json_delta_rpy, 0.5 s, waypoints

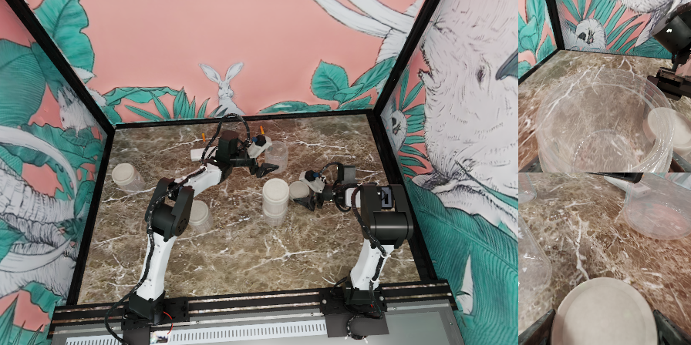R 375 -186 37, 35 83 -44, 92 -39 -2, 82. L 478 -94 109, 15 -95 -28, -98 -17 6, 84. Camera -82 -28 992, 49 -1 -87, -6 -100 -2

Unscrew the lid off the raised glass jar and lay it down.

{"right": {"position": {"x": 0.0, "y": 0.0, "z": -17.3}, "rotation": {"roll": -0.5, "pitch": -0.9, "yaw": 0.5}, "grip": 0.72}, "left": {"position": {"x": 3.6, "y": -1.0, "z": 3.6}, "rotation": {"roll": -0.5, "pitch": -1.5, "yaw": 0.5}, "grip": 0.72}}
